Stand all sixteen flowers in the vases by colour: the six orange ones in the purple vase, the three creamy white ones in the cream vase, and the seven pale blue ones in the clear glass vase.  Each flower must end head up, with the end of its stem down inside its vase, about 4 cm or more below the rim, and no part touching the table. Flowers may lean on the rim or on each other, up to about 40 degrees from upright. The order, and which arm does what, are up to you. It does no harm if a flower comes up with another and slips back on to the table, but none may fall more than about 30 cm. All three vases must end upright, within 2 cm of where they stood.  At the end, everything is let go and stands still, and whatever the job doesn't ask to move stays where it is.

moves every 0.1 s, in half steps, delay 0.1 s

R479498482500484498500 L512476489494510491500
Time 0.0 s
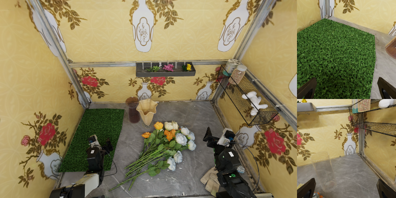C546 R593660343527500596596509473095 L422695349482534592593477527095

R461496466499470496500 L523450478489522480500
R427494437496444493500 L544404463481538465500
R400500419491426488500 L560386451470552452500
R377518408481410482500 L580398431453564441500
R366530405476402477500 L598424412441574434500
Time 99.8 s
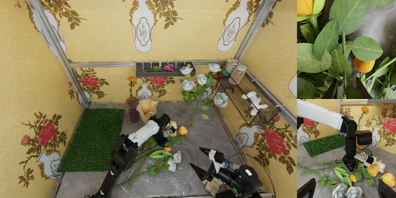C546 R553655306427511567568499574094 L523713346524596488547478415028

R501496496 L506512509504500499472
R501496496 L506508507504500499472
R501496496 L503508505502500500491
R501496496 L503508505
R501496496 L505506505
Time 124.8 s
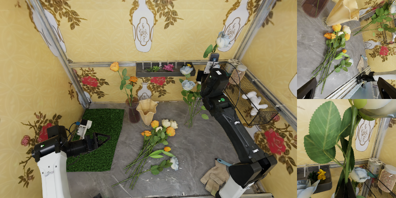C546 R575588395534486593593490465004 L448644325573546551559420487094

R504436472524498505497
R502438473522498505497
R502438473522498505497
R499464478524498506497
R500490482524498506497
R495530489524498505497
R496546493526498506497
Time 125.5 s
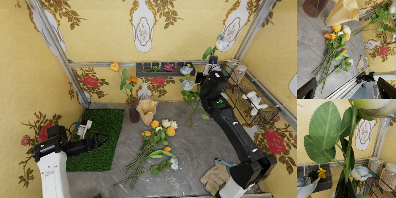C546 R574593396534486593593489465004 L448644325573546552559420487094

R501536487529498508497
R508514482531498511497
R510496475532498513497
R516494472530498513497
R518512473526500512497
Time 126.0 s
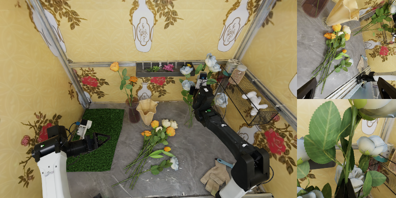C546 R573617399533489594593488466004 L448644325573546551559420487094

R517536475521500511497
R513552478517500512497
R509552479520500516497
R510540481523500517497
R509542486522500515497
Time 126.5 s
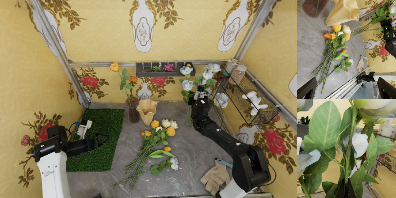C546 R575637397533493594593488466004 L448644325573546552559420487094

R508536492520500514497
R507530494519500512497
R505500495519500510521
R502486493519500510521
R499476496516500508515
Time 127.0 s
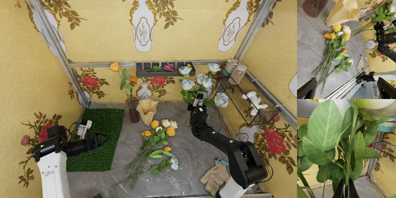C546 R576649396534493594593491465016 L448644325573546552559420487094

R501470494518500508500
R501470494516500508500
R501472494516500508500
R491468469516500506500 L524516505499512513500
R482462445516500506500 L549528509499524523500
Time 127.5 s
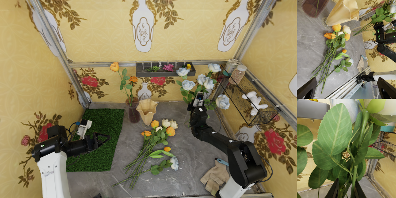C546 R576649396534493594593492465023 L448644325573546551559421487094

R474450410516500506500 L590554515500544543500
R466422383521500509500 L610574523500554560500
R468416368523498509500 L617590531501556572500
R473432364518496508500 L611598543502554578500
R476466360507474504516 L603596553507552581496
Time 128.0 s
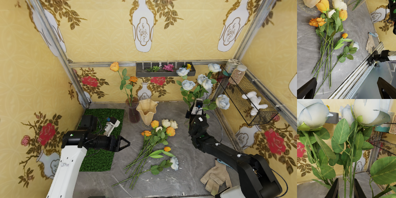C546 R569646379530492595595493469023 L473655324573566520567438460094

R473488354499450502516 L602592556513554579500
R467502347494432501522 L599594552516554576476
R453508347491418504515 L598600546518556574478
R439526350486410501522 L594602541517556572468
R429544351479406499515 L591604536515556572479
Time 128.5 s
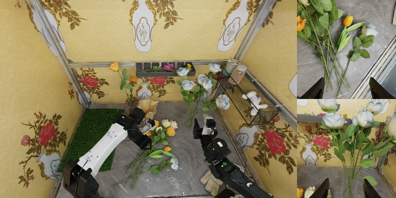C546 R566644347499494600600493501056 L500675330540592496563470428064

R427558351476404495520 L575598529512554567473
R431562350474406494513 L557592523510552566483
R434564362474414494516 L524586515508536550489
R436558371476420495510 L504582507507522537500
R445544390481432496510 L483582498504510526500
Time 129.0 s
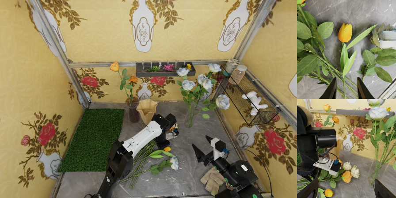C546 R559650319450504586586494550086 L519696335507600494542492409031

R456530404487442499506 L482586502504506516500
R465510432496458501500 L486590503503504512500
R477492456502472501500 L493580506506502507500
R484482475509482502500 L498554511507502504500
R490474484513488503500 L498534509508500506500
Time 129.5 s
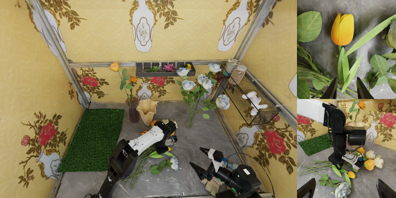C546 R554658307430515569570501571094 L517709334501600493539493408030

R493468489515494503500 L498520509506500507500
R496468491515496503500 L495518503504500507500
R496468493515496503500 L492518502502500508500
R499466494517498504500 L492518500502500510500
R499464496517498504500 L489518498502500510500
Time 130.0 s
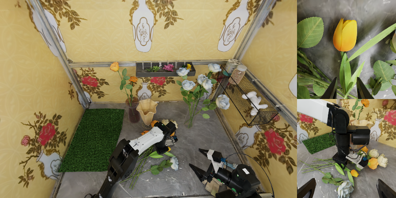C546 R554659306428516567568503573094 L518711335502600495539494408030

R497464495517498504500 L489518498502500510500
R497464495517498504500 L489518498502500510500
R499464496517498504500 L489518498500500510500
R499464496517498504500 L489518497500500510500
R500464498517498504500 L489516497500500510500
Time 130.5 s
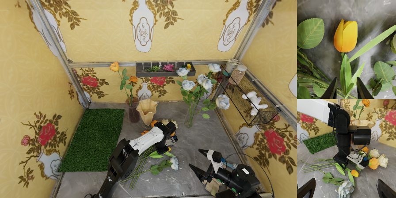C546 R553659306427516567568503573094 L518711335502600495539495408030

R499464496517498504500 L491514496500500508500
R499464496517498504500 L491512496500500508500
R497464495517498504500 L491512496500500508500
R497464495517498504500 L491512496500500508500
R499464496517498504500 L491512496499500506500
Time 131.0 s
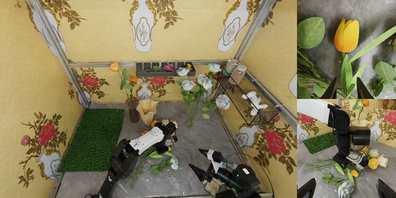C546 R553659306427516567568503573094 L518711335502600496539495408030

R500464498517500504500 L491512496499500506500
R500464498517500504500 L491512496499500506500
R499464496517500504500 L493512496499500506500
R500464498517500504500 L493510496499500506500
R499464496517498504500 L493512496500500508500
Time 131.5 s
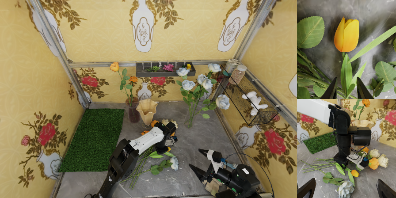C546 R553659306427516567568503574094 L517711335501600496539495408030

R501464498517500504500 L493512496500500508500
R500464498517500504500 L493510496500500508500
R500464498517500504500 L491510498499500506500
R500464498517500504500 L487522499500500510500
R501464498517500504500 L484536502499500513500
R501464498517500504500 L484544500499500513500
R500464498517500504500 L483550498498500511500
R500464498517500504500 L487546497500500508500
